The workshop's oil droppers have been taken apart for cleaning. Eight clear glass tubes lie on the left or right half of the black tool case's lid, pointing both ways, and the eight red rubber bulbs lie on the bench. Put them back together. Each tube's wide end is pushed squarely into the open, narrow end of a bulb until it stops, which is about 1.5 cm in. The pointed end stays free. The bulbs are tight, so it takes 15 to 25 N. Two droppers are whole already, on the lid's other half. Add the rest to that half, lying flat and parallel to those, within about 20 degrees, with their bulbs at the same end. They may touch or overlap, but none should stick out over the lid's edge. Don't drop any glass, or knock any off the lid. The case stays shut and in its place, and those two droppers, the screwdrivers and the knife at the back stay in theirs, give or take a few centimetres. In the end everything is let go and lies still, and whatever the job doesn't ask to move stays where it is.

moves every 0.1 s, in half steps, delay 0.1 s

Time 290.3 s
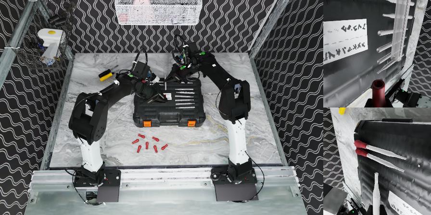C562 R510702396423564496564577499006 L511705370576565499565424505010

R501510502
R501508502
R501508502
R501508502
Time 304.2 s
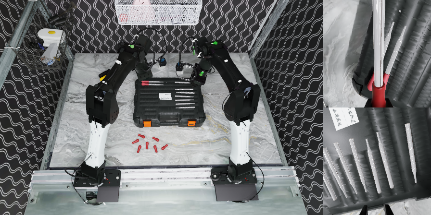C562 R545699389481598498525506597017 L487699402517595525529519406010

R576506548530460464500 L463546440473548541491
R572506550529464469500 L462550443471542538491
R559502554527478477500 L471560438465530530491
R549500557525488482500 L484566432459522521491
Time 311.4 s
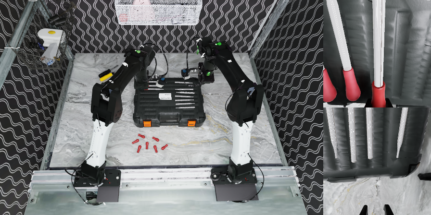C562 R556701395499599510500490599017 L482712392498600507498507400010

L498498510
L496500506
L497500504
hold
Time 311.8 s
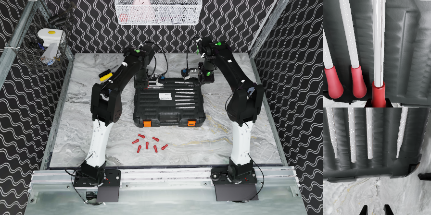C562 R556701395499599510500490599017 L481712393499600508499508400010

hold
hold
hold
L500508500
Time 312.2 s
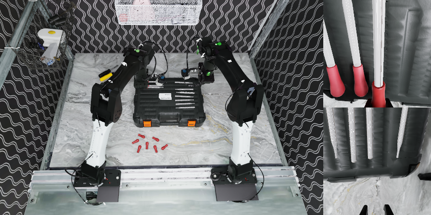C562 R556701395499599510500490599017 L481712394498600509499509400010

L501514497
L499518498
L500524496
L499524494
L499522494
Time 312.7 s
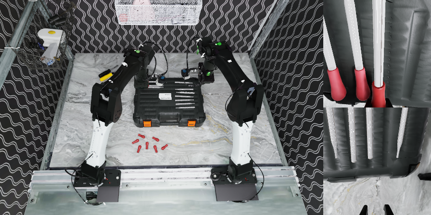C562 R556701395499599510500490599017 L481713394498599510499510400010

L499518494
L497518495
L497516493
L497516493
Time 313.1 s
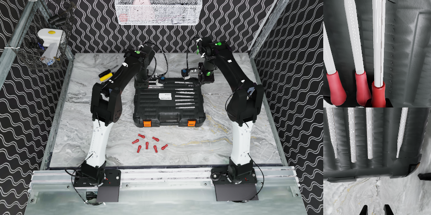C562 R556701395499599510500490599017 L482714395499599511499511401010

L496516491
L496516491
L496516491
L496516491
L498512492
L498506496
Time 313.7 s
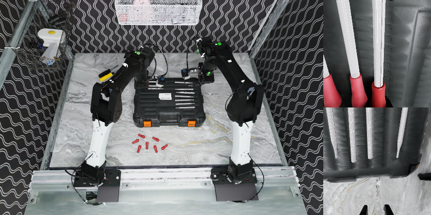C562 R556701395499599510500490599017 L481715394498600509499509400010

hold
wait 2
L499500498500500500514
L499498498500500500508
L501496497500500500505
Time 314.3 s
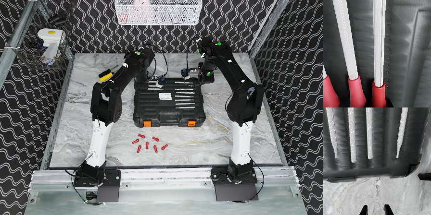C562 R556701395499599510500490599017 L481716394498600509499509400016

L500494496
L499478494
L498462490
L502438475497498499500
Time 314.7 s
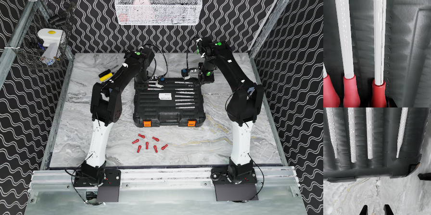C562 R556701395499599510500490599017 L481715394498600509499509400018

L506418462499494498500
L508424461
R493500499 L519440442499490498511
R484502499 L531462426499488498511
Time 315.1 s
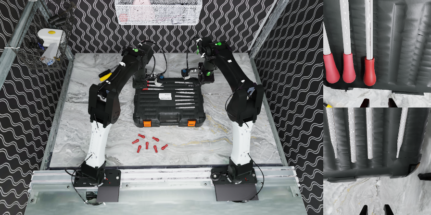C562 R556701395499599510500490599017 L480707390498600509502509400020

R478504499 L538480407495484498506
R462510498 L541490408496480497500
R450516497 L542492421500476496500
R444522498 L541496423500474496500
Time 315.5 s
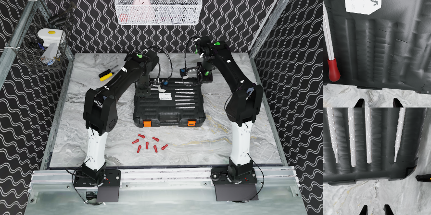C562 R554700395499599512500488599017 L484704377497600506506506400028

R462526498 L533496452502480495500
R464530499495504498500 L532496450502478495500
R463528497495504498500 L535498442502476495500
R453530500 L539500424498472496500
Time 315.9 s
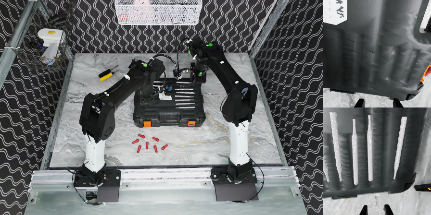C562 R546700395497599512500488599017 L489704365497600505517505402028

R462528498 L535494444500480496500
R467526496496502495500 L536494445500478496500
R474526497496502495500 L534498440500474496500
R471524498496502495500 L536502421498472496500
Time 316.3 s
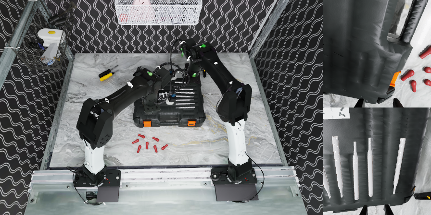C562 R540702395497599512500488599017 L493704355497600504526505404028

R477524498496502495500 L532498441498478496500
R480526496496502495500 L533496443498476496500
R487524495495502494500 L531500439498474496500
R486524498495502494500 L536502421496472497500
